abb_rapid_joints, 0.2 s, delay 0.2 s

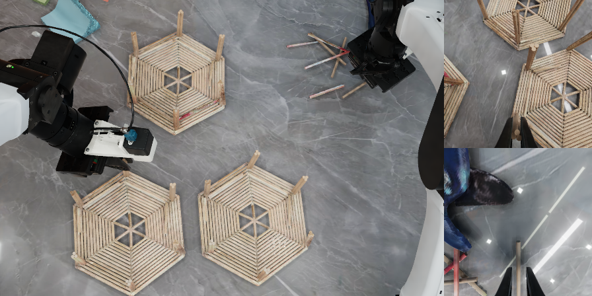R joints 1 129 101 -56 6 58, 451 -320 21, 8 -11 -99, -84 -54 -1, 17. L joints -20 102 66 -50 36 84, 274 102 80, -14 -57 -81, -96 26 -2, 10. Camera 0 2 875, 35 -6 -94, -2 -100 5
T_ROB_R: MoveAbsJ [0.5,129.3,101.0,-56.5,6.1,57.6], vmax, fine, tool0;
T_ROB_R: g_MoveTo 16.7;
T_ROB_L: MoveAbsJ [-19.9,101.7,66.3,-49.9,35.8,84.1], vmax, fine, tool0;
T_ROB_L: g_MoveTo 9.6;

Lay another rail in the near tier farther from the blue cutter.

T_ROB_R: MoveAbsJ [0.5,130.8,101.0,-56.2,5.6,57.5], vmax, fine, tool0;
T_ROB_R: g_MoveTo 9.0;
T_ROB_L: g_MoveTo 6.7;
